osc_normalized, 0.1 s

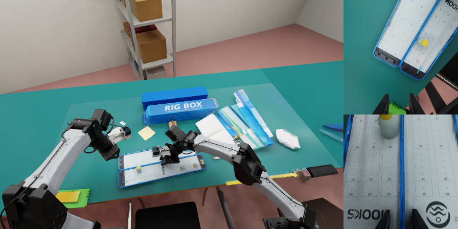R 324 129 23, -14 64 -75, 98 18 -3, 28. L 296 331 179, 11 -12 -99, -77 -64 -1, 26. Camera -66 78 848, 65 -1 -76, -5 -100 -3

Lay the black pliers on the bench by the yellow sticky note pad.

[-0.001, 0.001, -0.012, 0.000, 0.000, 0.000, 0.41, 0.000, 0.000, 0.000, 0.000, 0.000, 0.000, 0.41]
